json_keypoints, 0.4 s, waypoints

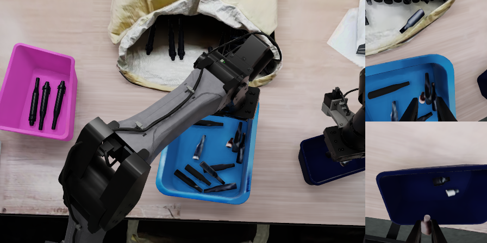R 319 -275 85, -12 -4 -99, 35 -94 0, 14. L 386 -43 101, 22 -25 -94, -15 -96 22, 26. Camera 54 29 812, 37 6 -93, 16 -99 0
{"right": {"points": [333.4, -270.4, 204.4, 313.5, -259.2, 85.4, 325.4, -291.0, 85.2]}, "left": {"points": [360.1, -12.7, 214.7, 382.8, -65.0, 106.6, 389.6, -20.3, 96.4]}}

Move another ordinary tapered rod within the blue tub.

{"right": {"points": [332.5, -269.8, 204.3, 314.9, -265.1, 85.2, 321.8, -283.9, 85.2]}, "left": {"points": [358.8, -11.6, 211.9, 380.0, -63.7, 103.3, 386.9, -18.4, 93.1]}}
